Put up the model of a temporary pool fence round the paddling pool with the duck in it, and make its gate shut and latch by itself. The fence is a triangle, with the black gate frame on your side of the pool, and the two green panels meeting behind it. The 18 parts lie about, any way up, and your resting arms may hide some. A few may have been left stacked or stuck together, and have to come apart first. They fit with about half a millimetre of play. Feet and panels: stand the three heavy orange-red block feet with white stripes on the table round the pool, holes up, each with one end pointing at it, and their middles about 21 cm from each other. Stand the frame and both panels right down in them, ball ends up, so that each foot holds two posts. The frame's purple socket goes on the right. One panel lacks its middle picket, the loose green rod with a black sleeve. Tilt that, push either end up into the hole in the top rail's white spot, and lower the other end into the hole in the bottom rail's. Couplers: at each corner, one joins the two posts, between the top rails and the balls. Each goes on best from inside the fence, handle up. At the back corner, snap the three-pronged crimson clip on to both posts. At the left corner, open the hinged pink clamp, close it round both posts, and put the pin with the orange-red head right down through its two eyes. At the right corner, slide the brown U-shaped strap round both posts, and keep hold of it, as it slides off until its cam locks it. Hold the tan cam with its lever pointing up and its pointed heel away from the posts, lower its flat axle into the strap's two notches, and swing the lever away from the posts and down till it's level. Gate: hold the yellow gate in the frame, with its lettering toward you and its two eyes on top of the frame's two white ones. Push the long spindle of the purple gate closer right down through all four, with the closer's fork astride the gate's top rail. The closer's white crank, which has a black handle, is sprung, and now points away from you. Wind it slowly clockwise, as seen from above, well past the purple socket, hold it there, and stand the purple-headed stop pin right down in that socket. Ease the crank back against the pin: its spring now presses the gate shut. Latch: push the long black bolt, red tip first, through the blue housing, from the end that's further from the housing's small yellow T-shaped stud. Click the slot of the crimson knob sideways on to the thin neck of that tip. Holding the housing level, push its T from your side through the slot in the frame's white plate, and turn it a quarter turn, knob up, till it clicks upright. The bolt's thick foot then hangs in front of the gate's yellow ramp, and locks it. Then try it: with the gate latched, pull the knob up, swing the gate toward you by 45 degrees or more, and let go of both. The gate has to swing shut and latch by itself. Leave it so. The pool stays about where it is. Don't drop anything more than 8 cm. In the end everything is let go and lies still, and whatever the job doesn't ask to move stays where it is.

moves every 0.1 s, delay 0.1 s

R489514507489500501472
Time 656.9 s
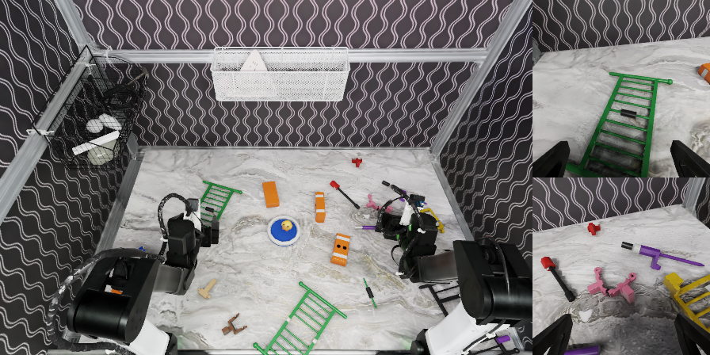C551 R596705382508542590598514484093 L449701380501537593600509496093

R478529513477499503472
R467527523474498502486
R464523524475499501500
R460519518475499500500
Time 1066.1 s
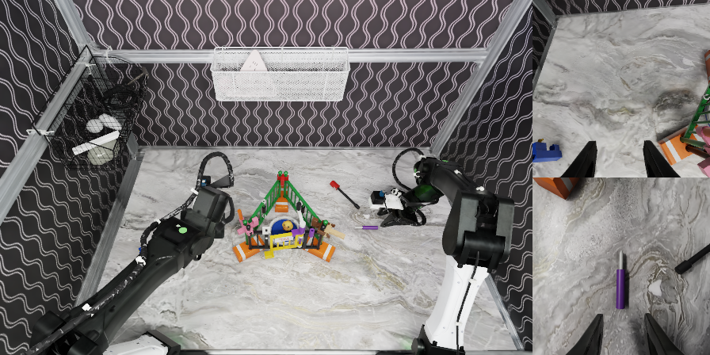C551 R585710379449586503502498600037 L459677364485569571598517505044

L506504503499505500500
L505504503499503499500
L504504503499503499500
L503504502
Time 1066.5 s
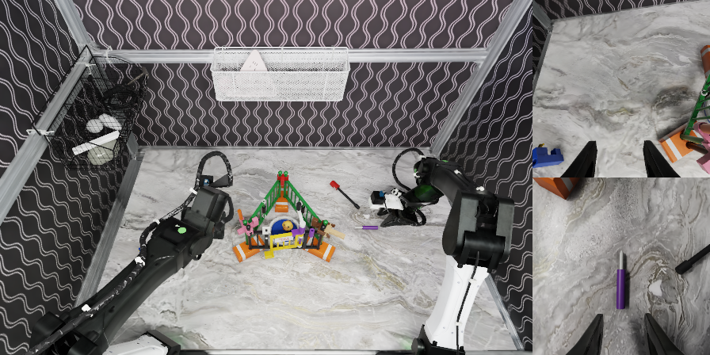C551 R585710379449586503502498600037 L460677365487569571599517501044

L502505502
L500504501
L499503501
L499503501
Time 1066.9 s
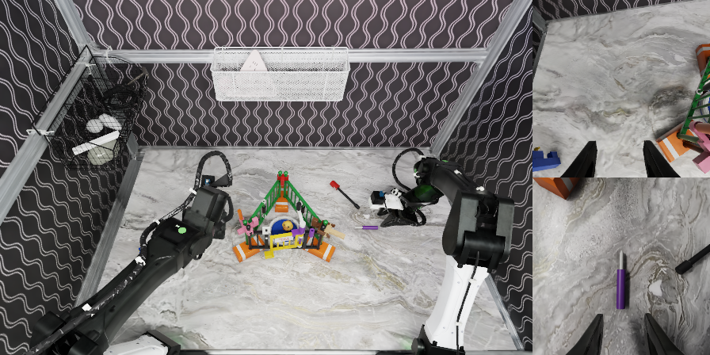C551 R585710379449586503502498600037 L460677365489570571599516500044

L499502500
hold
hold
hold
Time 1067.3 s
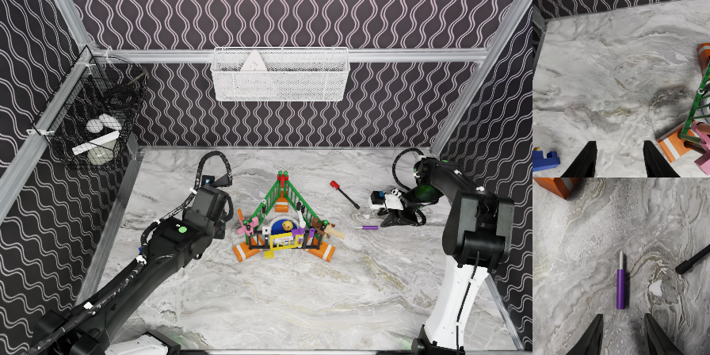C551 R585710379449586503502498600037 L460678365489570570599517500044

R496509504502501499491
R490519509504502499491
R487523508504502499494
R488520509504502499500
R491516507503502500500
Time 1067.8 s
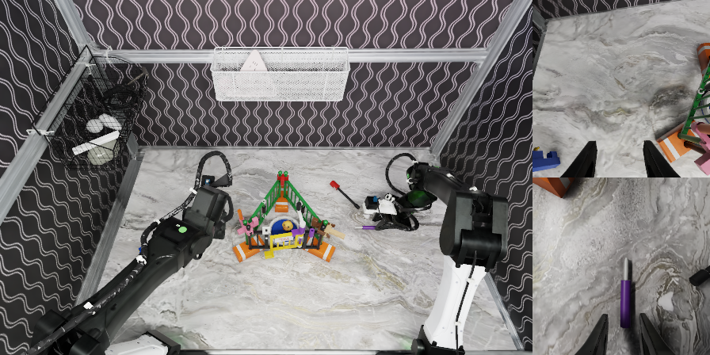C551 R580717378449586502502499600028 L460678365489570570599517500044

R493514503501502500500
R496509503
R498504504
R500500506
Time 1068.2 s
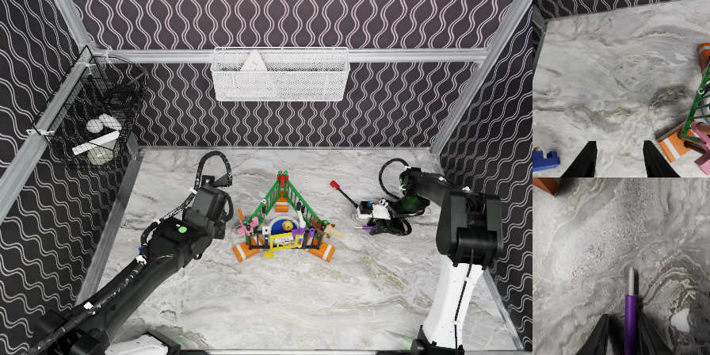C551 R578720377449586501503500600028 L460678365489570570599517500044

R501499506
R501499505
R501499504
R500499503
